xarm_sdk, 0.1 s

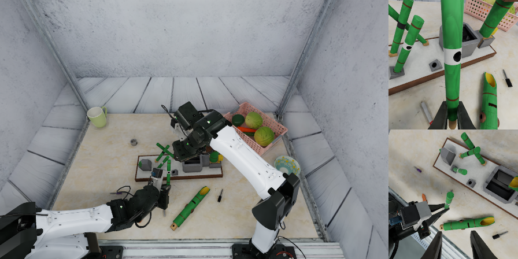R 271 -16 269, 16 42 -89, 54 -79 -27, 34. L 225 43 112, 73 -44 -53, -40 -90 19, 13. Camera -127 -64 881, 65 0 -76, -1 -100 0
right.set_servo_cartesian([271.2, -16.0, 269.1, -162.9, -20.8, 28.1])
right.set_gripper_position(313)
left.set_servo_cartesian([224.8, 43.4, 112.3, 160.2, -55.9, -7.5])
left.set_gripper_position(118)

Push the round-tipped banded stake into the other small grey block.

right.set_gripper_position(314)
left.set_servo_cartesian([230.2, 26.1, 134.1, 151.3, -60.7, 0.6])
left.set_gripper_position(0)
